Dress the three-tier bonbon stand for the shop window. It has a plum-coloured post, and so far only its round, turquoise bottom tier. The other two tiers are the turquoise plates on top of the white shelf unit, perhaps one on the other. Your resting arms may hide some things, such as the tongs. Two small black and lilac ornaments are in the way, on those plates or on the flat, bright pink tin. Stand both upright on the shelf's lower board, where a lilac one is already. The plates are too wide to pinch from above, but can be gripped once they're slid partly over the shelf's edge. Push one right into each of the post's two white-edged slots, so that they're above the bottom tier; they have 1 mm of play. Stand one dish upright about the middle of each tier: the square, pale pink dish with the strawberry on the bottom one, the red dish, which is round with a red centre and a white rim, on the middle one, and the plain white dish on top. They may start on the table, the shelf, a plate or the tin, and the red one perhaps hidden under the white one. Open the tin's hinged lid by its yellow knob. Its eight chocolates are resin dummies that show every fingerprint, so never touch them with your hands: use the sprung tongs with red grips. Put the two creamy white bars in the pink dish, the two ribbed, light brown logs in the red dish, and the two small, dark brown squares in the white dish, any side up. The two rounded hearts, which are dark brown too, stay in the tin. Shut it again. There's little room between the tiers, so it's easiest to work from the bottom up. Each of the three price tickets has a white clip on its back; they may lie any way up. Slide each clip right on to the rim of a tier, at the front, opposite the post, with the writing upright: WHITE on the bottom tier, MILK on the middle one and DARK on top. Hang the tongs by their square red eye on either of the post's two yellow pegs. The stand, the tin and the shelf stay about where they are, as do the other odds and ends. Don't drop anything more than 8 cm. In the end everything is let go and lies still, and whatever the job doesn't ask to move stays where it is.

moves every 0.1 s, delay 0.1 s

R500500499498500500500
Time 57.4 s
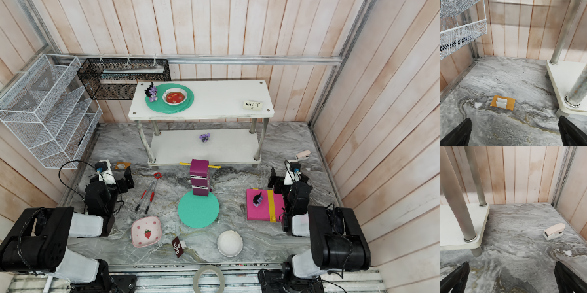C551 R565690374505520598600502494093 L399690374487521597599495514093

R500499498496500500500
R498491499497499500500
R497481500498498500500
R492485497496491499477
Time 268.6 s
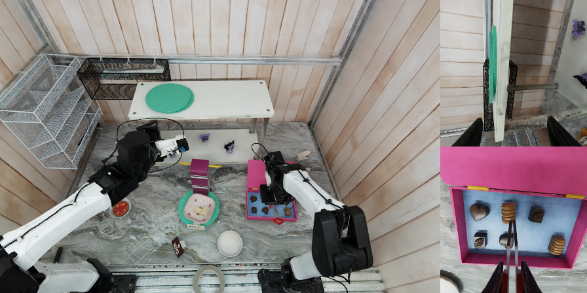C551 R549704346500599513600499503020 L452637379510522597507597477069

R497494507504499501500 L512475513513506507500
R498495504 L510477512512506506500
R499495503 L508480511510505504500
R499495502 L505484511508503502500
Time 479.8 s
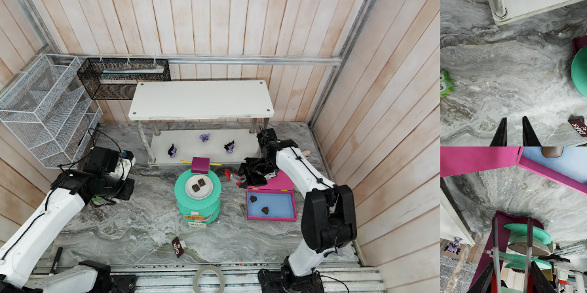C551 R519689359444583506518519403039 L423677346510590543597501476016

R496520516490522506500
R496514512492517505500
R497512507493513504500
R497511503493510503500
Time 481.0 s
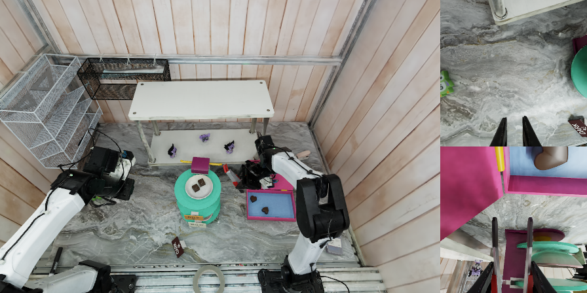C551 R518699364443582508495507400039 L423677346510590543597501476016

R498495505
R498496503
R498496503
R498496503
R499496502
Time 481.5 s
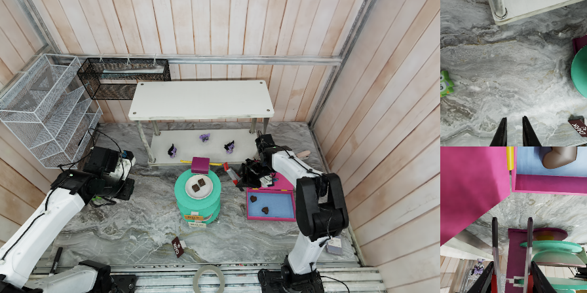C551 R518699365442581509494507400039 L423677346510590543597501476016

R499498500
R500499499
hold
hold
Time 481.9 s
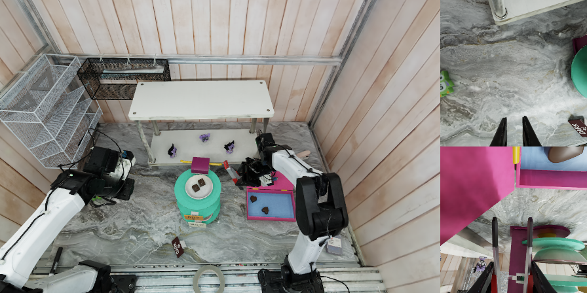C551 R518698366441581509493507400039 L423677346510590543597501476016

hold
R498501501500501498500
R496501502500501496500
R493501502501501497500
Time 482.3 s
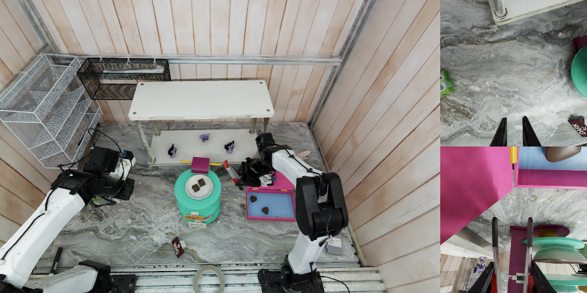C551 R518698366442581509492506400039 L423677346510590543597501476016

R492501502501501497500
R492502500
R493502501
R492502503
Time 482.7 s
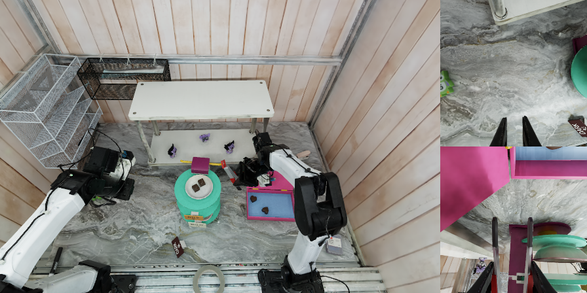C551 R515698365442581508492504400039 L423677346510590543597501476016

R494502504502500498500
R493501505503500498500
R492501505503500498500
R493501505503500498500
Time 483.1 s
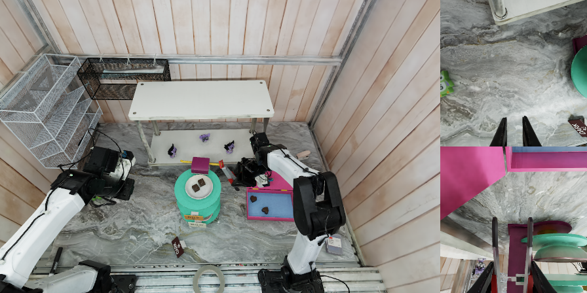C551 R513698365442581508492503400039 L423677346510590543597501476016

R492501505503500498500
R492501506503500498500
R493501506503500498500
R492501505503499498500
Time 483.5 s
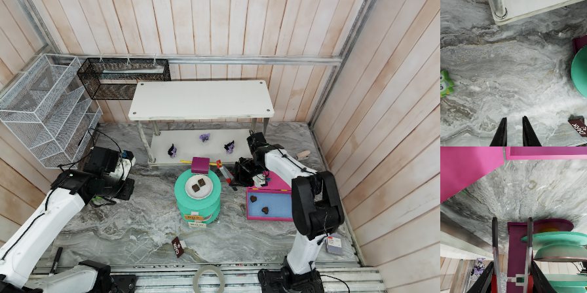C551 R511698366442581507492503400039 L423677346510590543597501476016

R492503504503499498500
R493503503503499498500
R495503503503499498500
R498502504504499498500
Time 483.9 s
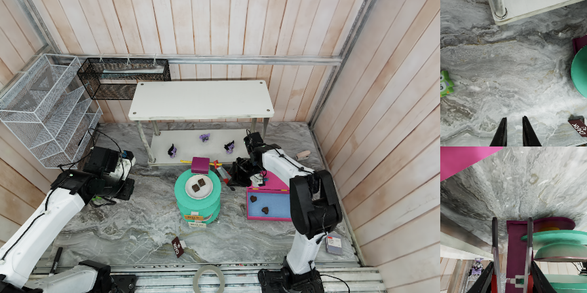C551 R509698365442581507493503400039 L423677346510590543597501476016

R499502504504500497500
R499502504503500497500
R499502503503500498500
R499501503502499498500
